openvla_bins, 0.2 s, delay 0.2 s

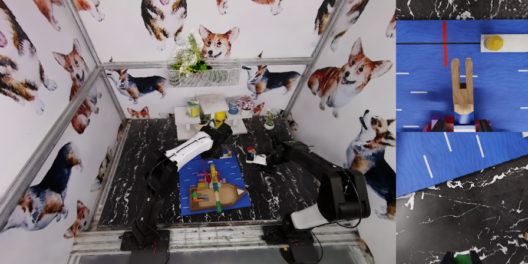R 309 184 864, -32 49 81, 19 -80 57, 12. L 60 126 866, -2 44 90, 99 -11 8, 30. Camera 863, -2 -66 -75

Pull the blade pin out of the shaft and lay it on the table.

137 134 131 124 142 105 0 128 129 128 128 128 128 81
